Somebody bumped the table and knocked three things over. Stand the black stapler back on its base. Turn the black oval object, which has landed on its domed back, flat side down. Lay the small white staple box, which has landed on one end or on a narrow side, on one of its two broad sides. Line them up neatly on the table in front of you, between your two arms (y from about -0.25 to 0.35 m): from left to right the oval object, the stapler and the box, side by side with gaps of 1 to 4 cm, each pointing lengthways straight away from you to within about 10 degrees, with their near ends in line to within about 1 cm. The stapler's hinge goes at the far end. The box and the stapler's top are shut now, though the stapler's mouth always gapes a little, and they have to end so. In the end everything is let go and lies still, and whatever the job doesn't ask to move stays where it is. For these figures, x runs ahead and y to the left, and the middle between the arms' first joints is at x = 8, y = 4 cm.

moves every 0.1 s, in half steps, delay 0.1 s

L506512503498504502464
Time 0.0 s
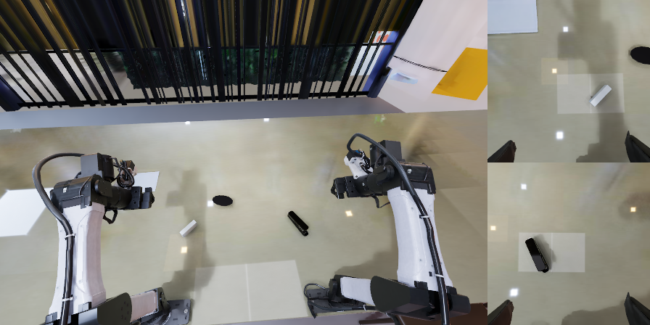C547 R584642342496589546600500509092 L409640330497588548600500507092

L512524505494510501464
L525548510488520505482
L535564515485528507500
L529558513485524507500
L529562511483526507500
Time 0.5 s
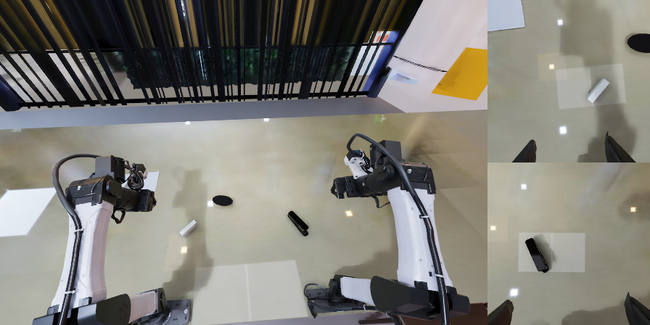C547 R584642342496589546600500509092 L414650332501591541600501496056

L531564515485530509500
L529556513487526507500
L529562511485528507500
L531566513483530509500
L527558510485526507500
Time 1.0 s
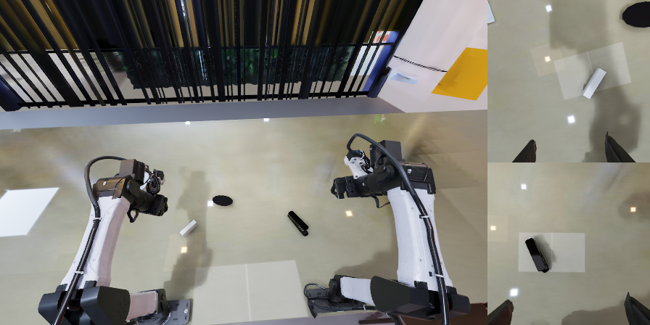C547 R584642342496589546600500509092 L421661334504595531598503478056

L529562511483526507500
L531564513485530509500
L529556511487526507500
L529564509483528507500
L531566513483530509500
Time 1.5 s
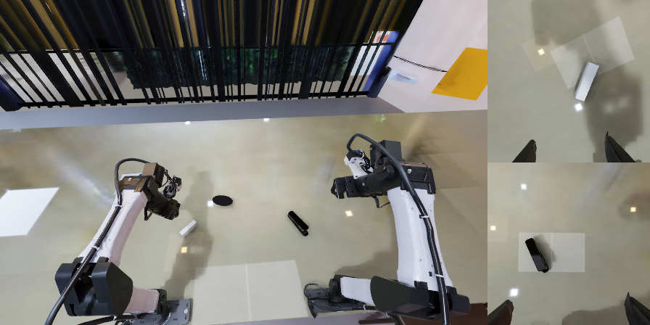C547 R584642342496589546600500509092 L426674336505598520592503462056

L529560511485526507500
L529562509485526507500
L527556508487526507500
L527556508485526507500
L518542504490520505500
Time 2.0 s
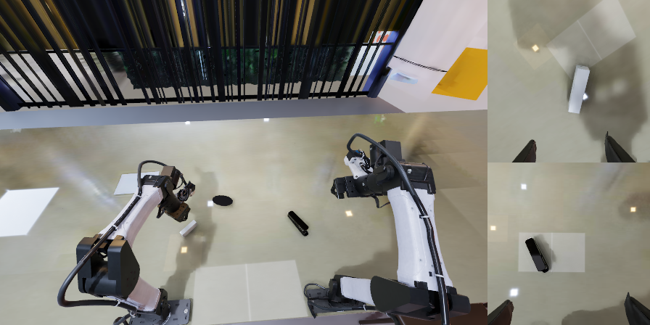C547 R584642342496589546600500509092 L433686339503600508584501446056

L514534505492516503500
L514530505494516503500
L516532505494516503500
L516528505494514503500
L512524503496512504500
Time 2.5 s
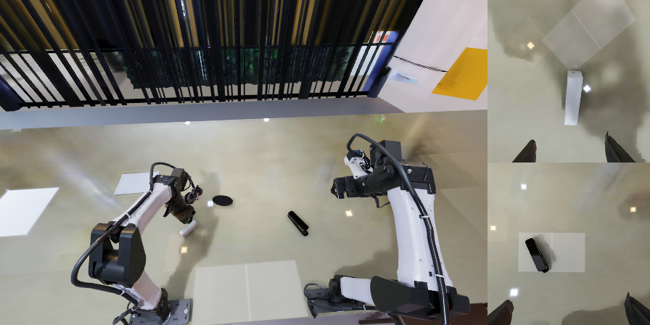C547 R584642342496589546600500509092 L435691340502600503579500439056

L512522503496510502500
L510520503496510502500
L510522503494510501500
L512520503496510502500
L510514505498508502500
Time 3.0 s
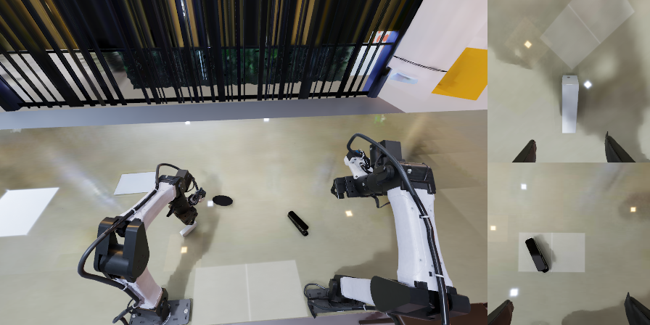C547 R584642342496589546600500509092 L437695340501600499576498436056

L508506505
L504504504
L504504504
L504504504
L504504504
L504502504
hold
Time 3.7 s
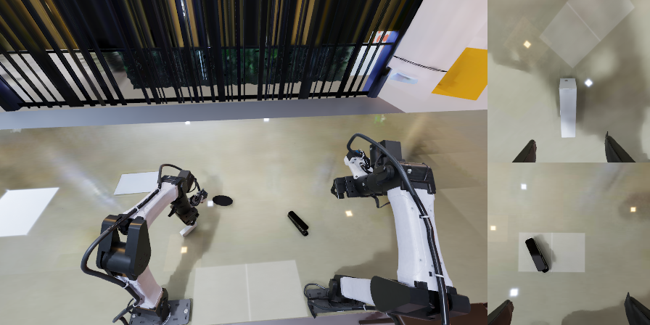C547 R584642342496589546600500509092 L437696340501600499575499434056

hold
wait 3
L499512506
L499526510500498502500
L498546504
L494556496494498503500
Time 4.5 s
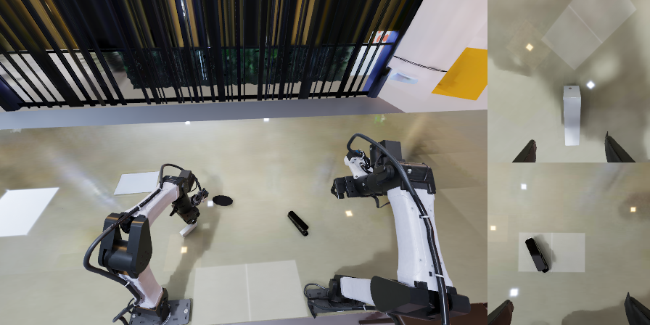C547 R584642342496589546600500509092 L438699343501600502575501434056

L493558485492498503500
L495542484492498501500
L496536482494498501500
L495532484
L496532482494498501500
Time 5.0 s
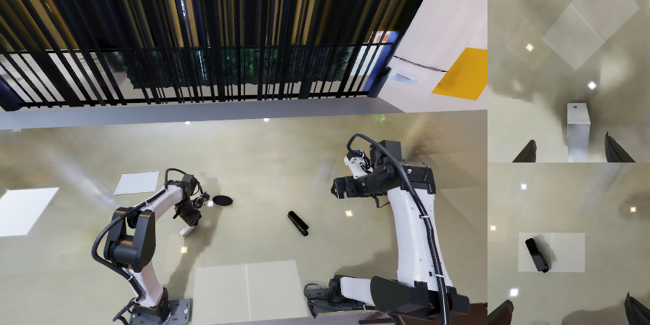C547 R584642342496589546600500509092 L437707344500600501575501434056

L496530482494498501500
L495528484494498501500
L495528484494498501500
L495528484494498501500
L496526482494498501500
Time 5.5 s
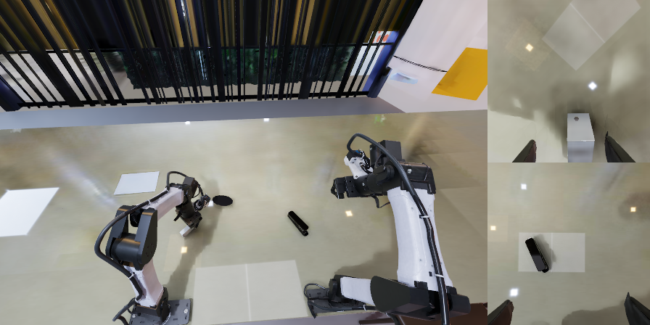C547 R584642342496589546600500509092 L437711343499600501575501433056

L498520482494498499500
L497514484
L497510484
L497510484
L497510484
L497510486
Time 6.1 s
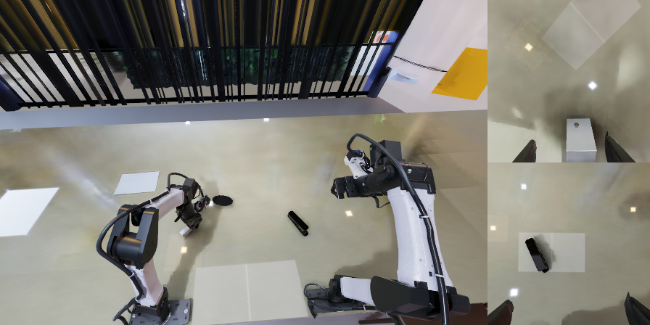C547 R584642342496589546600500509092 L437712343499600500575500433056

L497506488
L497504492
L498502496
hold
hold
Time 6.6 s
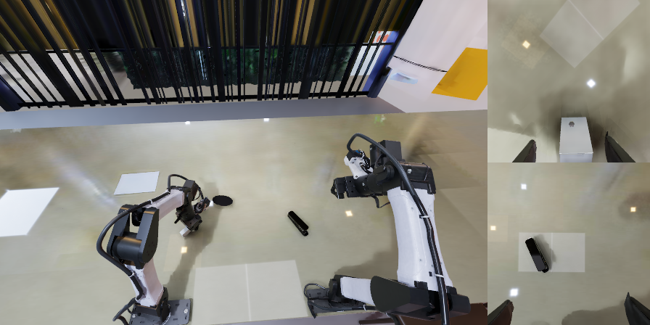C547 R584642342496589546600500509092 L437713341499600498575500433056

hold
R500500500500500500494 L498500500500498500494
R500500500500500500494 L500500500500498500494
R500500500500500500488 L500500500500500500488
R500500500500500500488 L500500500500500500488
R500500500500500500488 L500500500500500500488
R500500500500500500488 L500500500500500500488
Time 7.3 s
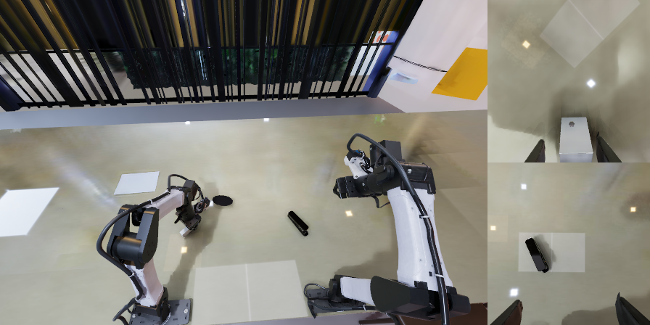C547 R584642342496589546600500509072 L437713341499600498575500434038

R500500500500500500492 L500500500500500500488
L500500500500500500488
L500500500500500500488
L500500500500500500488
L500500500500500500488
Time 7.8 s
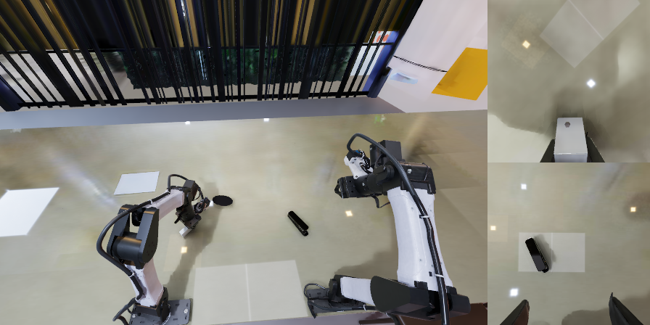C547 R584642342496589546600500509065 L437713341499600498575500434022

L500500500500500500494
L500500500500500500489
L500500500500500500494
L500500500500500500490
L500500500500500500494
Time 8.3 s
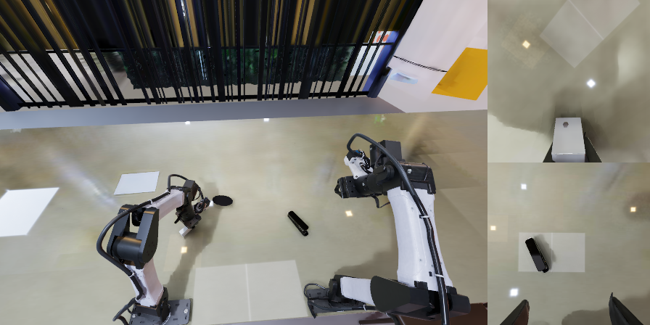C547 R584642342496589546600500509065 L437713341499600498575500434018

L500500500500500500494
L500500500500500500494
L500500500500500500504
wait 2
R482504496500500502500
R466510495499502506500
R443516489499504510500
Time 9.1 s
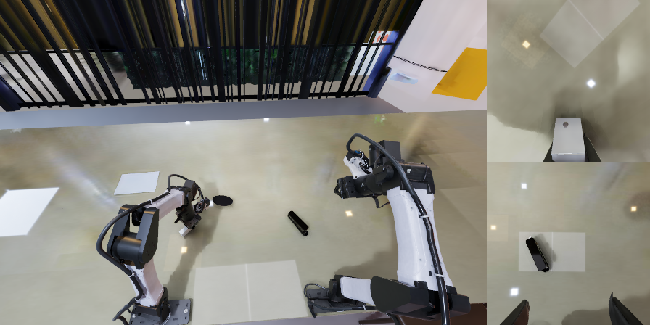C547 R582643341494590544599502510065 L437713341499600498575500434018

R429514486501508512500
R423512481503510514500
R425512482503514516500
R425514482501516516500
R425516484501518516500
